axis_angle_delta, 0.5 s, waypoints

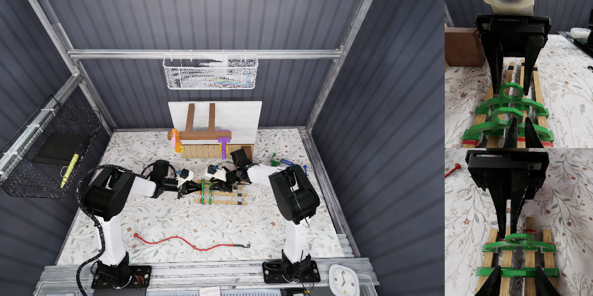R 337 -16 73, 3 82 -57, 100 -3 0, 34. L 326 40 69, -2 -97 -24, -100 1 2, 6. Camera -131 -53 891, 64 -2 -77, -2 -100 0

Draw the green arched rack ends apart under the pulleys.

right position: 0.0 -0.4 0.0; rotation: -0.41 0.87 -0.26 0.6; gripper: 0.0
left position: 0.0 0.6 -0.1; rotation: -0.75 0.23 -0.62 2.4; gripper: 0.0
